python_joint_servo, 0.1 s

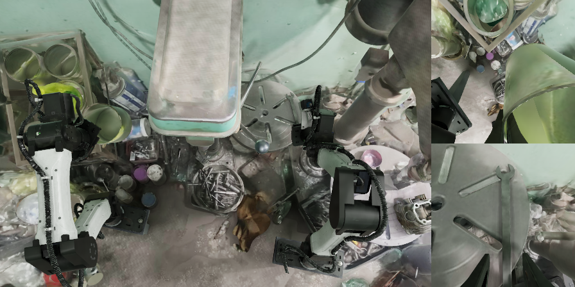R joints 8 103 48 5 -8 -10, 416 -229 17, 61 22 -76, 35 -94 0, 38. L joints 21 56 63 -79 2 -51, 175 371 190, 31 8 -95, 91 -33 27, 4. Camera -70 -34 1041, 34 7 -94, 20 -98 0
right.servo_j([0.140, 1.792, 0.834, 0.084, -0.143, -0.167])
right.gripper.move(0.038)
left.servo_j([0.373, 0.981, 1.107, -1.377, 0.042, -0.883])
left.gripper.move(0.004)

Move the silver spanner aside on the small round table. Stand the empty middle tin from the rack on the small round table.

right.servo_j([0.144, 1.676, 0.795, 0.064, -0.134, -0.172])
left.servo_j([0.145, 0.983, 1.142, -1.494, 0.010, -0.676])
left.gripper.move(0.000)
